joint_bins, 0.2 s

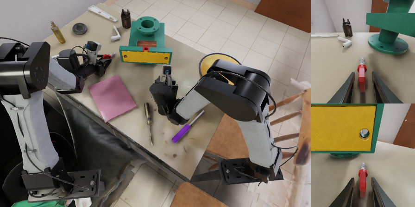R joints 49 131 52 53 52 21, 400 -50 21, 96 -10 -27, -10 -100 0, 39. L joints 0 136 61 55 38 13, 526 212 21, 74 -61 -27, -63 -77 0, 39. Camera -26 46 605, 46 -7 -89, -8 -100 4

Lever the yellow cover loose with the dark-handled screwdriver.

130 124 126 126 130 129 109 129 125 126 126 129 129 109
